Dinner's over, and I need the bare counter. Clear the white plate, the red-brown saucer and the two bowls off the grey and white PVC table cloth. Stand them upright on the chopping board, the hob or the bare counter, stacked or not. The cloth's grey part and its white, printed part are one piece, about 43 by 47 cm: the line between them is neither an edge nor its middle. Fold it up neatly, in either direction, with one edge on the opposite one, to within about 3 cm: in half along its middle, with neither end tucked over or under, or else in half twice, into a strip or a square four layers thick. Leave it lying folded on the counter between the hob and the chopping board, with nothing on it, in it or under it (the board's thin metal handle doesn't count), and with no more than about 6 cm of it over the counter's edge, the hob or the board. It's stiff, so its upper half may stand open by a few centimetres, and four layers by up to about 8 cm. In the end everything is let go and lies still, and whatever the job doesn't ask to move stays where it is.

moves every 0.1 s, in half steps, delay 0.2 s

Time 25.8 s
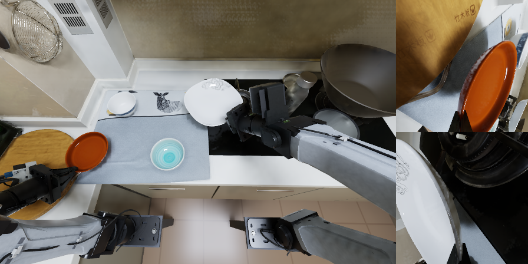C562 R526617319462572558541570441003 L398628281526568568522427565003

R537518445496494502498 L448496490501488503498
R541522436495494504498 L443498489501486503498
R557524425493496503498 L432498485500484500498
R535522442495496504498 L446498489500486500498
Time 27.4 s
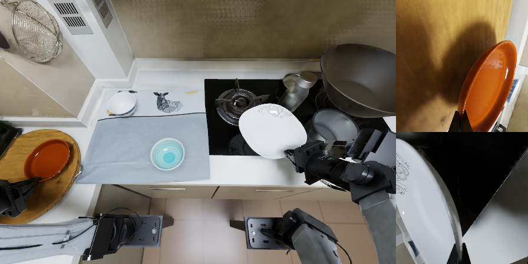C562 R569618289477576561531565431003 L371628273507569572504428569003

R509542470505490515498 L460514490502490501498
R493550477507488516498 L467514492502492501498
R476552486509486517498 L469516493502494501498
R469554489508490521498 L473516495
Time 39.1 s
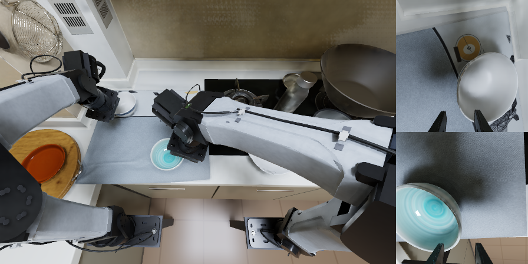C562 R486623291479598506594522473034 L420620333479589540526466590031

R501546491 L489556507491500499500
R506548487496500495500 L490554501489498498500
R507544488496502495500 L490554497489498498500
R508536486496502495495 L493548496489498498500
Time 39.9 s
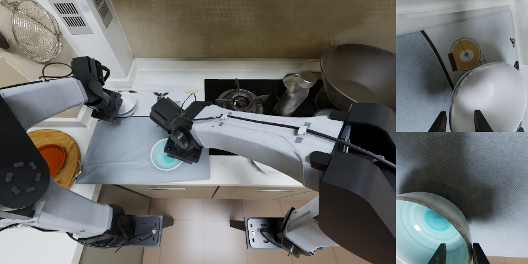C562 R483629292478597506594523473023 L418626337479589541526465590023

R513520489496500495490 L497534489489498498490
R512520488 L496532491491498499495
R512518488 L496530491491498499500
R510514492 L496524491492498498500
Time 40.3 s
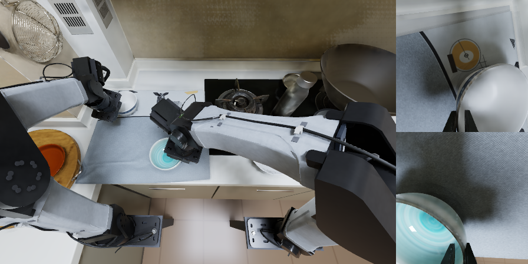C562 R484630292479598506594522473011 L418627337479589540526466590011

R506508494 L497514493
R502504497500500500489 L498506496498500499489
R502504497500500500489 L499504497498500499489
R504502498 L499504497
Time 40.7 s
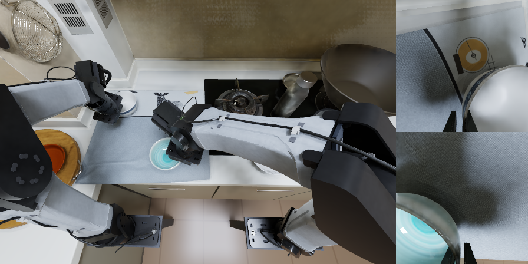C562 R484632291479598505594521473004 L417630337479590537526468591004

L499504497
L501504498
R504490498 L501492498
R503478499 L501480498
R501456498 L500456500
R499434502 L500436504
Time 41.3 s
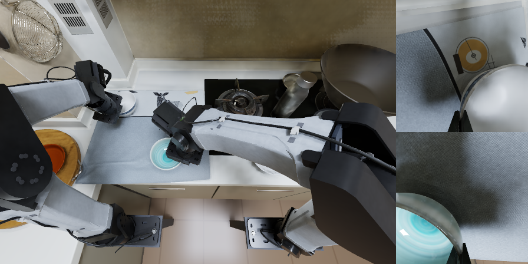C562 R484632291479598505594521473003 L417630336479591537526469591003

R490424508504500505498 L498426511506500501497
R477416519509500512498 L498420520512500503497
R468422525513500517498 L497424528519500504497
R468430525515500518498 L495428532520500505497
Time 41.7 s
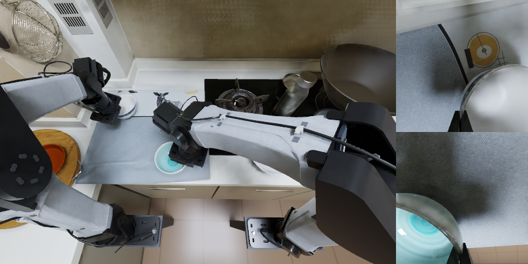C562 R489630287488599498595512472003 L418628332481594528525477594003

R472438523513500517498 L495434532520500505497
R472440523511500516498 L496438530520500505497
R472440523511500516498 L497438528520500505497
R472440523513500517498 L497438528519500504497
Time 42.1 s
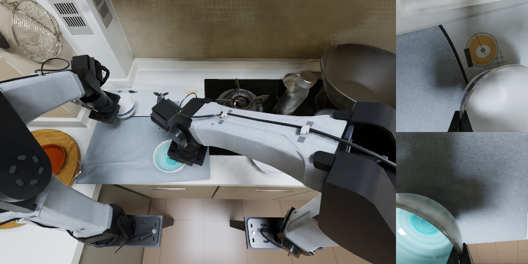C562 R488628288487599499595513472003 L418627333481594529525476594003

R476450521512502514498 L496446526517500503497
R487468513507502509498 L500468516511500502497
R493488508 L502492504
hold
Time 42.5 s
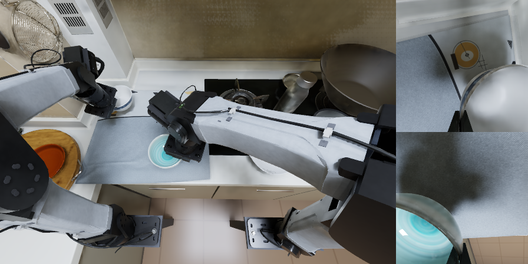C562 R485621290480598505594521473003 L417619336479591537525469592003

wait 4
R502504501
R502504501
R500504500
R500504500
hold
R500504500
R501504498
R501504498
R502504501
R502504501
R501504498
R513500498500504500498 L493502489500502500497
R526498499501508498498 L487500478500504500497
R555492498501518498498 L476498455499510502497
R584488497500528500498 L468498429497514501497
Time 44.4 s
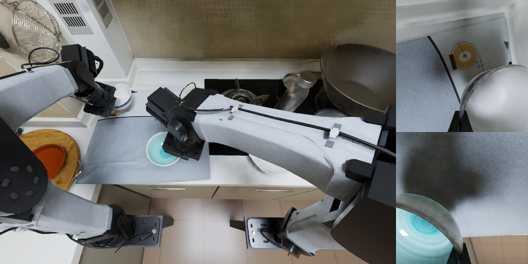C562 R485620291480598505593521471003 L416619335479590537525468592003

R585486495500528500498 L471496431498516499497
R587488494501530498498 L476496432500520500497
R591496492499530497498 L478500428498522499497
R597500490499530497498 L477502426497524498497
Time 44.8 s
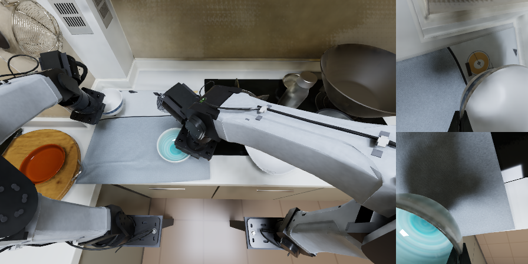C562 R495617291479597508589522460003 L410617327479590538527468591003

R600498493500532496498 L474500426498524499497
R599498490500532496498 L476504423497528498497
R597500490500532496498 L481506423496528495497
R597502490500532496498 L478506428498530496497
